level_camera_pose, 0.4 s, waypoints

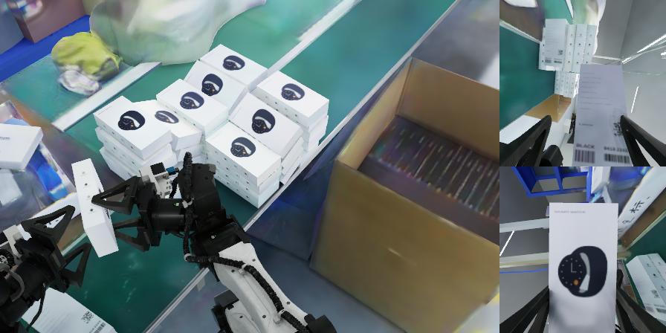R -250 663 428, -100 5 4, 5 100 -9, 79. L -305 687 411, 41 14 90, -5 -98 17, 94. Camera 912, 0 78 63, 100 1 0
R437666357400505504505600491079 L424672353541514590495402517094

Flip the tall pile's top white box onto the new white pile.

R438662358400500508500600500069 L424662354541502591499400502094
